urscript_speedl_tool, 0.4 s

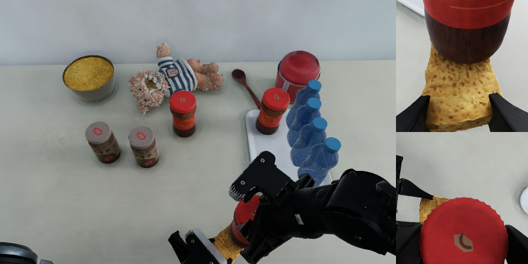R 100 494 153, -32 91 28, 68 1 74, 67. L 48 631 121, 62 56 55, 66 1 -75, 44. Camera 702, 0 84 55, 100 0 0

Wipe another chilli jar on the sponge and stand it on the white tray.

speedl(in_tool([0.054, 0.007, 0.020, 0.00, -0.01, 0.00]), a=5) # right
rq_move(189) # right
speedl(in_tool([-0.003, -0.001, 0.001, 0.00, 0.00, 0.00]), a=5) # left
rq_move(255) # left
